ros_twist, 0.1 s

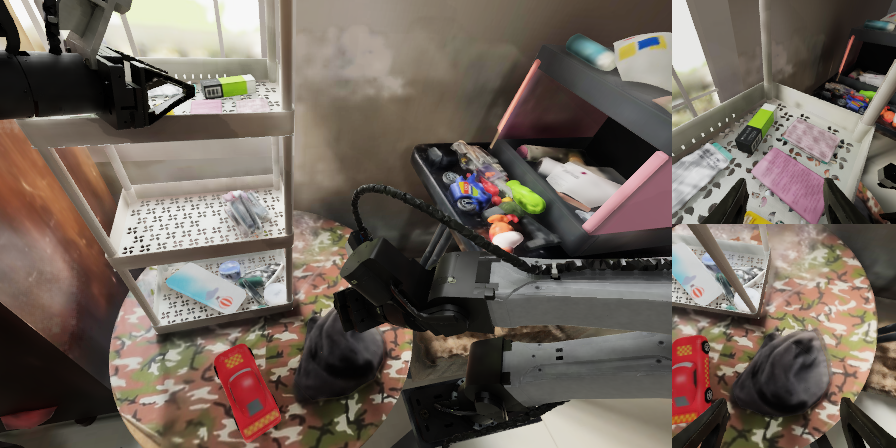R 187 -160 244, 58 14 -81, 23 -97 -1, 80. L 345 91 551, 60 -76 -25, -78 -63 4, 54. Camera -89 -7 745, 66 -22 -72, -21 -97 10

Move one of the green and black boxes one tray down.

right_twist: {linear: {x: 0.004, y: -0.062, z: 0.010}, angular: {x: 0.00, y: 0.01, z: -0.12}}
right_gripper: {position: 0.080}
left_twist: {linear: {x: 0.127, y: -0.090, z: -0.071}, angular: {x: 0.23, y: 0.23, z: -0.09}}
left_gripper: {position: 0.054}
